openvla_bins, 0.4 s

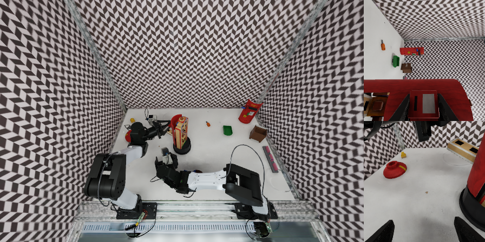R -106 207 728, -40 -43 81, 91 -24 33, 79. L -74 18 728, 86 -41 31, -1 -61 -79, 33. Camera 797, -1 -63 -78

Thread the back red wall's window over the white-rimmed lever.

128 128 128 128 128 128 224 130 129 127 128 128 128 0
